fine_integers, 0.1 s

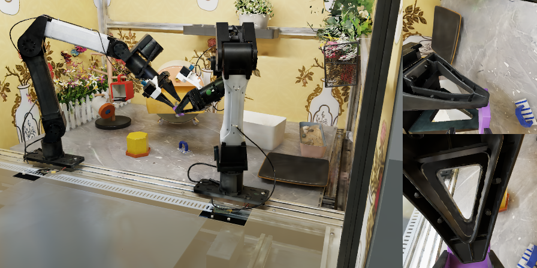R 181 -76 182, -23 82 -52, 96 12 -25, 35. L 184 -51 207, 8 -74 -67, -26 64 -73, 24. Camera -887 -568 528, 87 34 -34, 37 -93 0
18068,-7578,18209,-15495,-15219,-5896,3520,18353,-5109,20657,4205,-28074,12562,2381

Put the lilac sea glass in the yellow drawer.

18082,-7507,18489,-15338,-15197,-6007,2816,18013,-5105,19407,4395,-28128,12112,2480
